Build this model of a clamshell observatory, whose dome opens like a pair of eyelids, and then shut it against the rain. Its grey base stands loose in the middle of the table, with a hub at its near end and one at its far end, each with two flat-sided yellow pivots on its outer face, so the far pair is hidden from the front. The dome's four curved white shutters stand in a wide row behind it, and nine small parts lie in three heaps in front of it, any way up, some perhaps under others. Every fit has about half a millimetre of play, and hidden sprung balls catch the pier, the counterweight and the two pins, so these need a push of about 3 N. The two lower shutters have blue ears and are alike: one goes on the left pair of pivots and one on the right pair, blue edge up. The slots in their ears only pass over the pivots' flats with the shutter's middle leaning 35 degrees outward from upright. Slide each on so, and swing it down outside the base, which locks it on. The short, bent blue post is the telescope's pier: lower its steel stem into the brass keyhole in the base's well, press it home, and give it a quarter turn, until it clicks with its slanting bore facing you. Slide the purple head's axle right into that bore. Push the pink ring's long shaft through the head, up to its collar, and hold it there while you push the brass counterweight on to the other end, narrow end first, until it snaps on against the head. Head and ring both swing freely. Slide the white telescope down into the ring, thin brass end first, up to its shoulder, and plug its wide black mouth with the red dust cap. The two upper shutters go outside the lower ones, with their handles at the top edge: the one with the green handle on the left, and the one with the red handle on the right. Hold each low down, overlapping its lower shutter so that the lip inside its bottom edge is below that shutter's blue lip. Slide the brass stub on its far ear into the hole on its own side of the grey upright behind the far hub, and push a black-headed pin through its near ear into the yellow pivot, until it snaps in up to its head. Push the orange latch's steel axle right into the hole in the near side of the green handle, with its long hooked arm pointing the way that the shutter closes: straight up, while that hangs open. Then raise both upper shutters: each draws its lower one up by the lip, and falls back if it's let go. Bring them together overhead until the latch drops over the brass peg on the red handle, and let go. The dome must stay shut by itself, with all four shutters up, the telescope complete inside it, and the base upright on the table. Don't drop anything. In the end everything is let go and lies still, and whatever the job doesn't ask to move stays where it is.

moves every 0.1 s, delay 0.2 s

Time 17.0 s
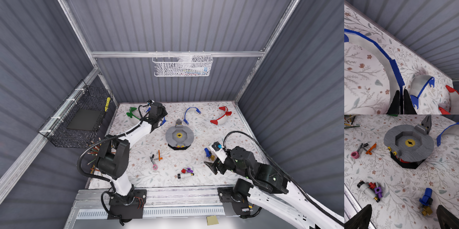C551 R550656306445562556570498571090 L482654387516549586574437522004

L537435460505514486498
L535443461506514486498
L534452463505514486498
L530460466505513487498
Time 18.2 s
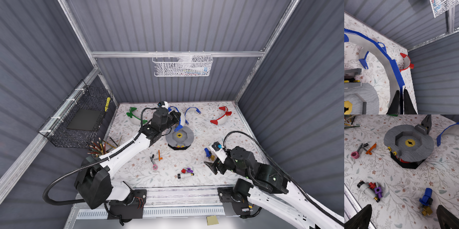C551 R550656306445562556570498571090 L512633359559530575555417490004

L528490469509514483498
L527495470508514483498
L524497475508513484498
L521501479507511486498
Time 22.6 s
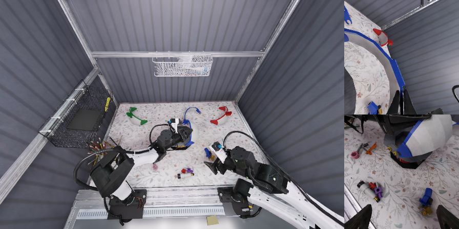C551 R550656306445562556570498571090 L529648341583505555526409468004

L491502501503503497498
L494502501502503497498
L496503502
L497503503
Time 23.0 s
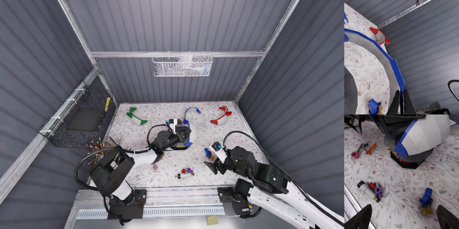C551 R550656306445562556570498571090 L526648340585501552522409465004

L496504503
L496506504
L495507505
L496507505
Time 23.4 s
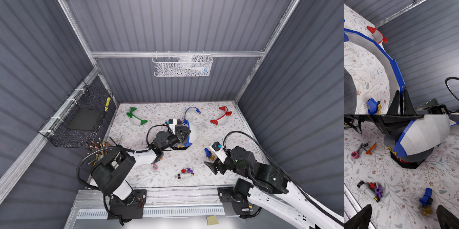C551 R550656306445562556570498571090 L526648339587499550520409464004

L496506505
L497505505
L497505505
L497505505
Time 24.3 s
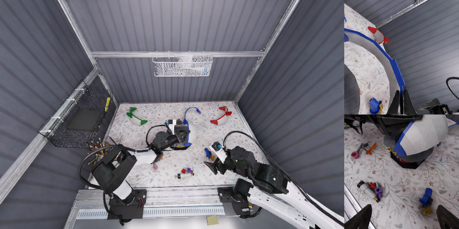C551 R550656306445562556570498571090 L525650340586499550520409464004

hold
hold
L499500501500499501498
L499499502
L499500502
L499499502
L499499502
L499499502
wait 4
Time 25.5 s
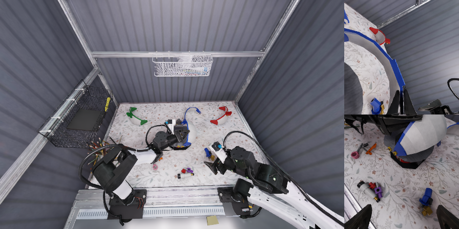C551 R550656306445562556570498571090 L524650341586500551521409465004

hold
L498507502498498502498
L496514503496498503498
L495517503495497504498
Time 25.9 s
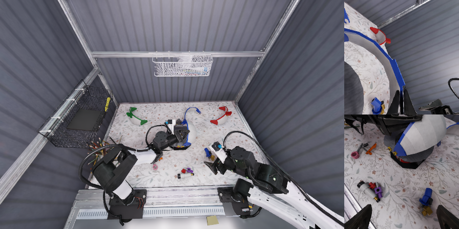C551 R550656306445562556570498571090 L524651341586500551521409465004

L494519503495497504498
L493521502495497504498
L491522502495497503498
L490524502495497503498
L489525503495497503498
L489527503495497504498
L489530504494497505498
L489532504493496506498
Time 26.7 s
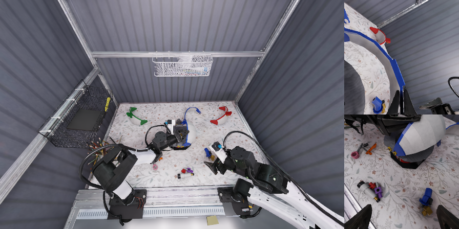C551 R550656306445562556570498571090 L523651340586499550521409464004

L489535505491496506498
L489536505491496507498
L489536505491496507498
L489536505491496507498
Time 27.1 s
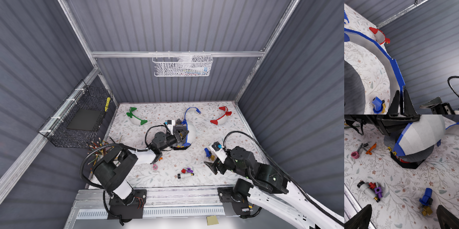C551 R550656306445562556570498571090 L523651340586499550520409463004

L489536505491495507498
L489536505491495507498
L489536505491495507498
L489536505491495507498
L489536505491495507498
L489536505491495507498
L490535505490495507498
L490535505490495507498
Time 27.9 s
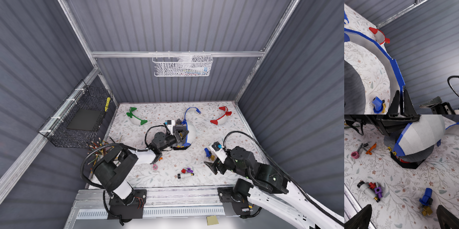C551 R550656306445562556570498571090 L523651340587498550520409462004

L490535506490495507498
L492527505492496505498
L495519504494496504498
L497511503495496503498
L499503503497497502498
L501495502499497501498
L504487502501498499498
L505480501502498497498
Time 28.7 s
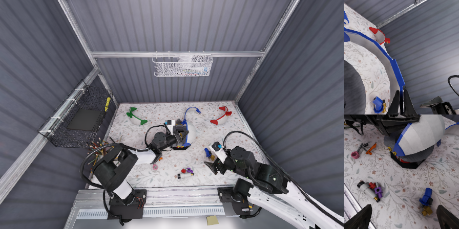C551 R550656306445562556570498571090 L523651340587499550521410462004

L507472500504499495498
L505476501504498496498
L504483501502498497498
L502488501502498498498
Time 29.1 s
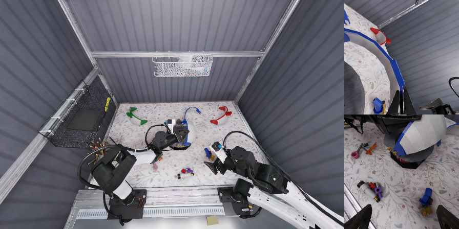C551 R550656306445562556570498571090 L524650341586500551522410463004

L502494501500498499498
L502496500500499500498
L503495500
L502497501499499500498
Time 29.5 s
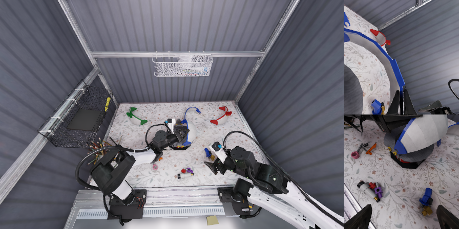C551 R550656306445562556570498571090 L524649341585500552523410464004

L502499501
L502500501499498500498
L502499501
L502499501
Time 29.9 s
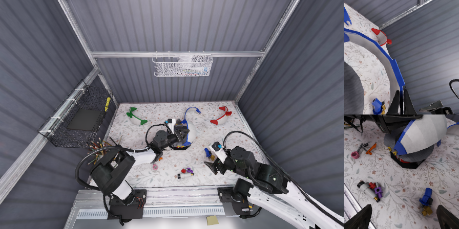C551 R550656306445562556570498571090 L524650341585502552523409465004

L502497501
L502496501
L502496501
L502496501
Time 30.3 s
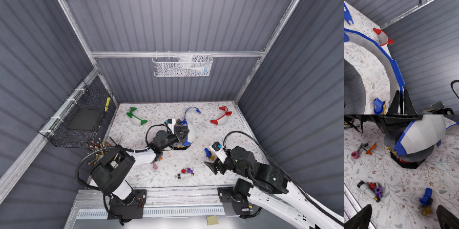C551 R550656306445562556570498571090 L524650341585503553524409466004

L502496501
L502496500
L502496501
L502496501
L501496501
L501496501
L501496501
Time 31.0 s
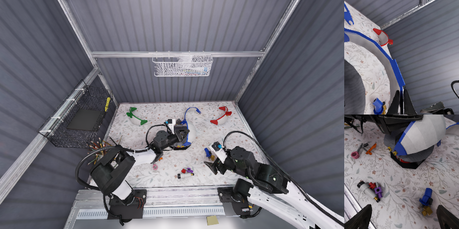C551 R550656306445562556570498571090 L524650341585503553524409466004

L501496501
L501496501
L501496501
L501496500
L501496500
L501496500
L501497500
L501498499
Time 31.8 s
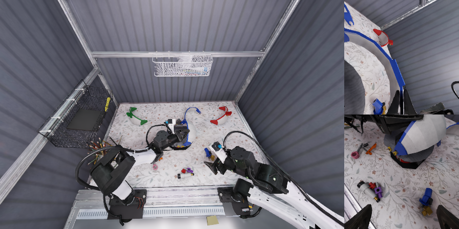C551 R550656306445562556570498571090 L524650342584503554524409466004

L500498499
L501498499
L501498499
L501498499
L501499498
L500499498
L500499498
L500500498
L500500497500502499498
L500501497
L500502496501503499498
L500502496501503499498
L500502496501503499498
L500503496
L500503496
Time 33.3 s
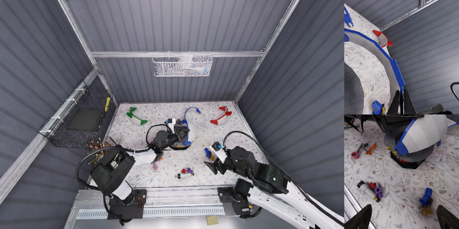C551 R550656306445562556570498571090 L524649342584502554524409466004

L501504495
L501504495
L500504496
L500504496
L500504496
L500504496
L501504496
L500504496
L500504496
L500504496
L501504496
L500504496
L500505496
L500506497
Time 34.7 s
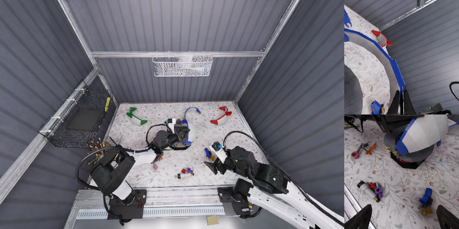C551 R550656306445562556570498571090 L524649342584501554523409465004

L500506497
L500506497
L500506497
L500507497
L500507497
L500507497
L500507497
L501504497
L502502497499502500498
L501504498
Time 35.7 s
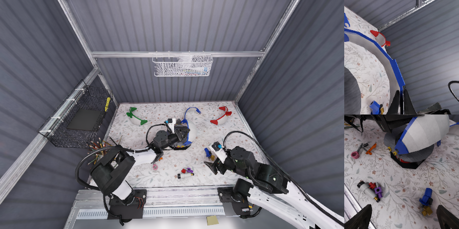C551 R550656306445562556570498571090 L525648342585500553523409464004

L499505499
L499505499
L499506499
L499506500
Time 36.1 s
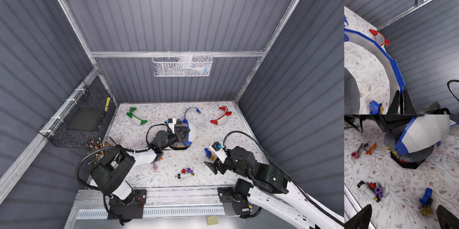C551 R550656306445562556570498571090 L525648341585499552522409464004

L499506500
L499507500
L498506500
L499506500
L499506500
L498506500
L498506500
L499506500
L498506500
L498506500
L498506500
L498506500
L498506500
L498506500
L499505500
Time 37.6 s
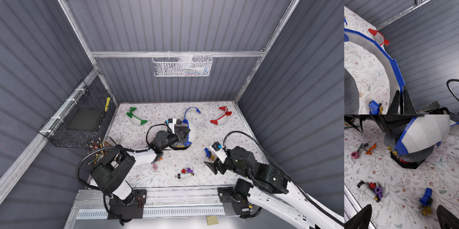C551 R550656306445562556570498571090 L525648341586499552521409464004

L499503501
hold
hold
hold
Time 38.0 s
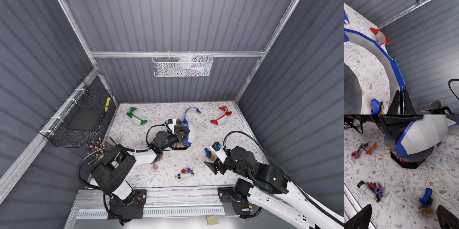C551 R550656306445562556570498571090 L525650341586500552522409465004

hold
L499501500
L498502500
L498503500
L499502500
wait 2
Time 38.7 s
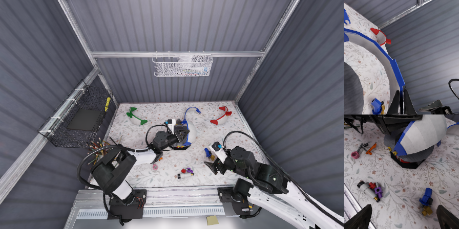C551 R550656306445562556570498571090 L524650341585500552522409465004

hold
L498509501497499502498
L496516502496499503498
L495518502495498504498
L495520502495498504498
L495520501495499504498
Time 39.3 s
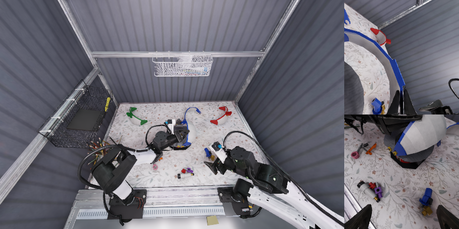C551 R550656306445562556570498571090 L524651341586500552522409464004

L495519501495499503498
L493520501495499503498
L494516500497499502498
L495514500497500502498
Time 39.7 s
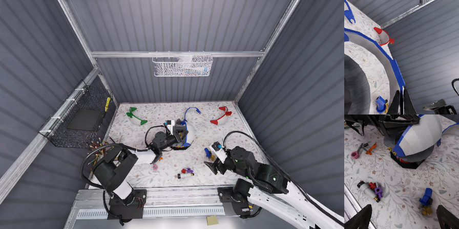C551 R550656306445562556570498571090 L522654341585502552523409466004

L495517501496499503498
L496520501494498504498
L496523501493498505498
L496523501493498506498
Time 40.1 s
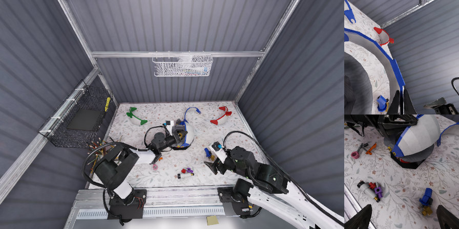C551 R550656306445562556570498571090 L521654341585501552522409465004

L496523501493498506498
L496523501493498506498
L496523501493498506498
L496524501493498506498
L496523501493498506498
L496523501493498506498
L496523501493498506498
L496523501493498506498
L496523501493498506498
L496523501493498506498
L499523502493498511498
L502524502493497516498
L506523502494497520498
L508521502495497522498
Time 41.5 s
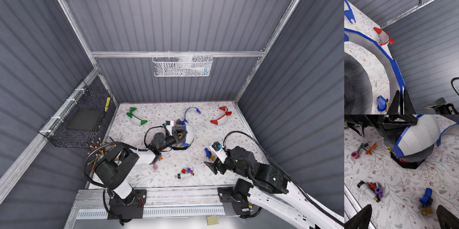C551 R550656306445562556570498571090 L522654341585501552523409465004

L511518501496498524498
L513515501498498525498
L515514501499498528498
L516512501500499529498
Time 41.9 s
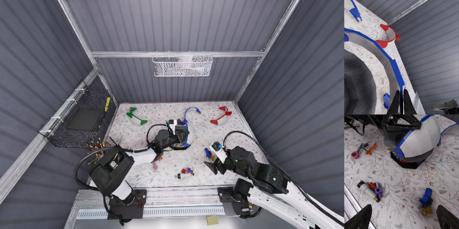C551 R550656306445562556570498571090 L525656341584515552536413466004

L515514501500499530498
L513515501500499530498
L512516501500499529498
L511516501500499529498
